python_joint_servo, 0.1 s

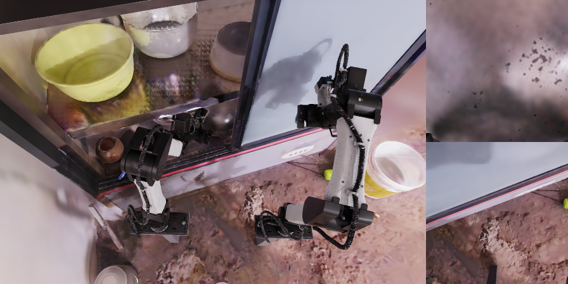R joints -13 77 99 -85 -6 -11, 273 -271 304, 46 1 -89, 0 -100 -1, 94. L joints -13 102 36 34 18 12, 407 82 55, 72 -49 -49, -57 -82 -1, 94. Camera -163 46 909, 50 0 -87, 3 -100 2
right.servo_j([-0.218, 1.344, 1.729, -1.482, -0.109, -0.186])
right.gripper.move(0.094)
left.servo_j([-0.224, 1.776, 0.632, 0.599, 0.316, 0.204])
left.gripper.move(0.094)

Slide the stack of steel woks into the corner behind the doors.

left.servo_j([-0.247, 1.824, 0.678, 0.622, 0.330, 0.182])
